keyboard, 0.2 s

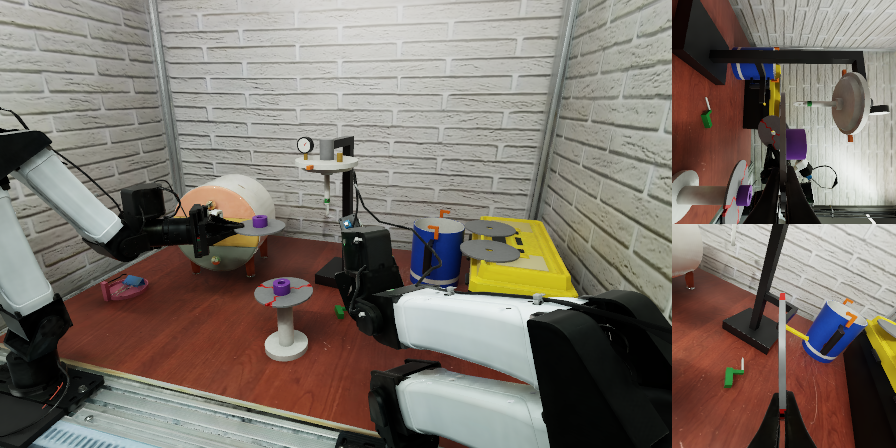R 64 300 605, 12 23 97, 93 -35 -3, 4. L -212 260 735, 98 1 20, 0 -100 1, 4. Camera 462, 0 32 95, 100 0 0

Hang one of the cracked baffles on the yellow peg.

R> d6 f3 e5 j4 x4 L> x4
